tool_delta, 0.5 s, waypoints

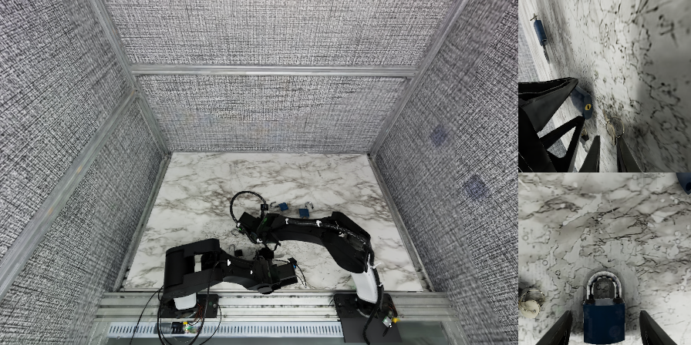R 28 865 377, 3 91 41, 100 -3 -1, 60. L 23 860 301, -1 65 76, -2 76 -65, 15. Camera 887, 0 77 64, 100 -1 0

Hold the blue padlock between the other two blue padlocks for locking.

R519503463504500490501 L499478458496507490501
